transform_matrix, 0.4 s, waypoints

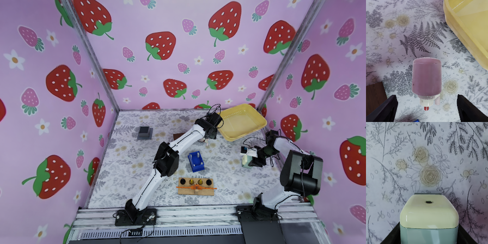R 269 -341 60, 10 32 -94, 96 -27 1, 55. L 435 -87 119, 51 -12 -85, -25 -97 0, 78. Camera -128 76 911, 64 -2 -77, -3 -100 0
right matrix: 0.247 0.964 0.098 0.269 0.908 -0.265 0.323 -0.341 0.338 0.010 -0.941 0.060; gripper: 0.055
left matrix: 0.827 -0.246 0.505 0.435 -0.212 -0.969 -0.124 -0.087 0.520 -0.005 -0.854 0.119; gripper: 0.078

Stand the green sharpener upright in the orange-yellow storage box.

right matrix: 0.315 0.940 0.128 0.254 0.887 -0.340 0.312 -0.345 0.337 0.015 -0.942 0.112; gripper: 0.045
